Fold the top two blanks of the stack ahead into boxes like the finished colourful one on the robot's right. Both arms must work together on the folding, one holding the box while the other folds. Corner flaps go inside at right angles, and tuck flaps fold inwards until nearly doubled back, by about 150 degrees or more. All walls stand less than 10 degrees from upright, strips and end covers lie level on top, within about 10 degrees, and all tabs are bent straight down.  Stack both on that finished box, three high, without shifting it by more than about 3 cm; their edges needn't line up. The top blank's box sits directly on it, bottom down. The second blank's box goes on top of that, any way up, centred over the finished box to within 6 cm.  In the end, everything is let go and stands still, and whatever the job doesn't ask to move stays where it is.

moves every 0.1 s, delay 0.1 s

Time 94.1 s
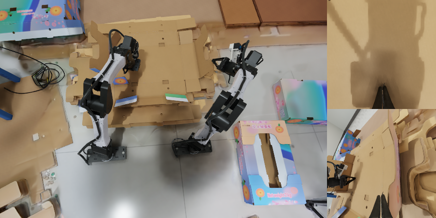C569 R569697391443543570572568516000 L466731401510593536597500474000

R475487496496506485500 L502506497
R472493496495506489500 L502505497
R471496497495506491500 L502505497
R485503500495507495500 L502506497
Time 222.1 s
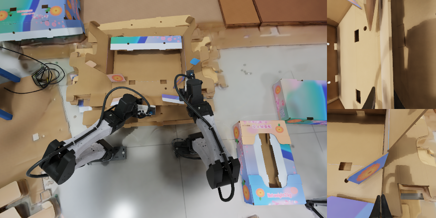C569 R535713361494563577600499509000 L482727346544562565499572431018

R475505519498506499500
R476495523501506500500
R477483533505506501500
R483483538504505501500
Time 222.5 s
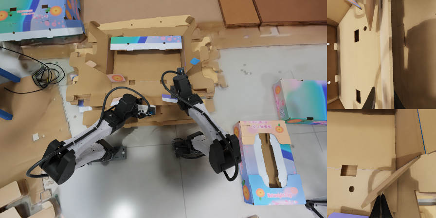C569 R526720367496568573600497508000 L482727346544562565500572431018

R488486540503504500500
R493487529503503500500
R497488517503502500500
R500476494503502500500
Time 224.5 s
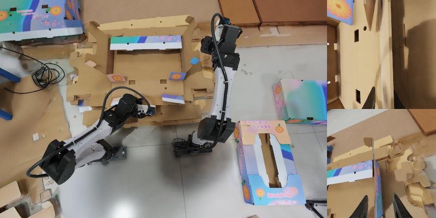C569 R554670398483555582595532499035 L482727346544562565500572431018

R476531566500496505500
R479520542500498503500
R488506520
R497491507
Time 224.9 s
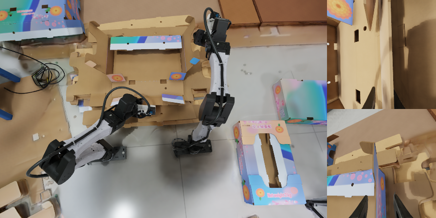C569 R548681415475555579593537504035 L482727346544562565500572431018

R498487505503501500500
R498488505
R497492504
R498499502
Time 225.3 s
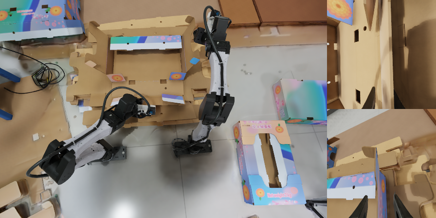C569 R548679416476553581593537504036 L482727346544562565500572431018

R498502502
R500502502
R500502502
R500502501
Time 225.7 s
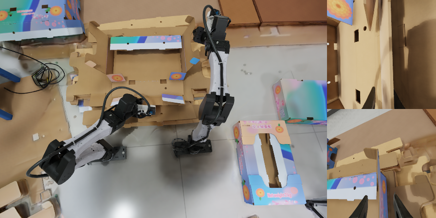C569 R548678417476553581593537504036 L482727346544562565500572431018

hold
hold
hold
R497497501503509498493
R494494503505519497493
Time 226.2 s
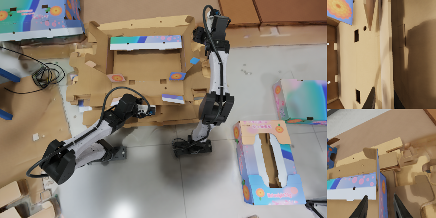C569 R548678418477552582593536503034 L482727346544562565500572431018

R492495501506527496489
R498494496506532496492
R505489494508536495488
R510487494509538495492
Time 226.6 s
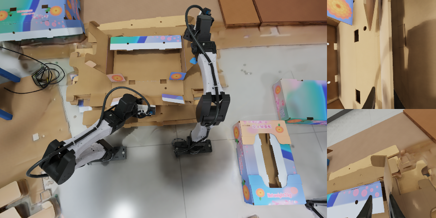C569 R540677422495547588594532488020 L482727346544562565500572431018

R510488495509539494490
R511490498509539494494
R505496514508537494490
R500500527508534495494
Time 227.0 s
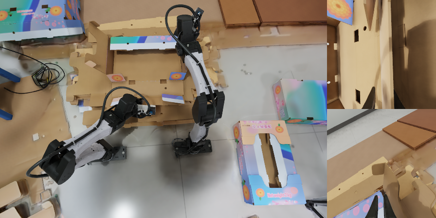C569 R536672423526537589588529462003 L482727346544562565500572431018

R493509540506525496500
R489516546503517497500
R499513534501511498500
R508508519500507499500
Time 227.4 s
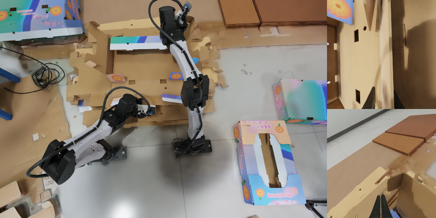C569 R530676439546531583579529446000 L482727346544562565500572431018

R514500509501504499500
R515496508502503500500
R516501510
R517507513
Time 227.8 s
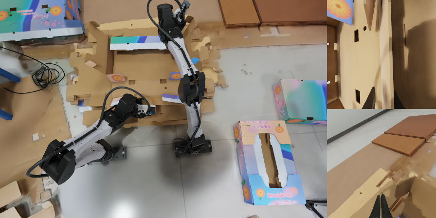C569 R530676443548530583577530444000 L482727346544562565500572431018

R513510510498502499500
R509509506497501498500
R506506502
R506504501
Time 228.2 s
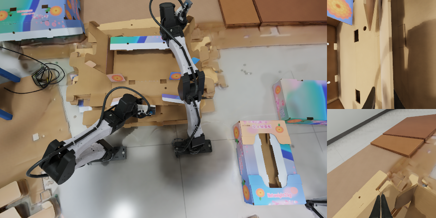C569 R533677445549529582576531443000 L482727346544562565500572431018

R506504501
R506505501
R505506501
R504505501
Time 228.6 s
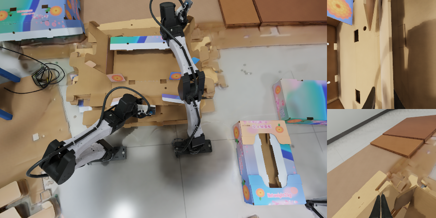C569 R533677445550529582577530443000 L482727346544562565500572431018

R502504500
R500502500
hold
hold
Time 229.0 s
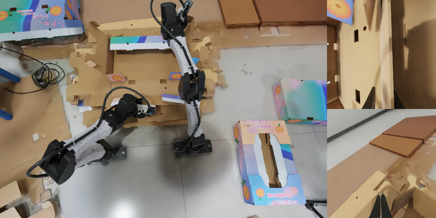C569 R534678446550530581577528442000 L482727346544562565500572431018

R502502498
R505503496
R505503496
R504497495
R503487493503500501500
R502487490504500501500
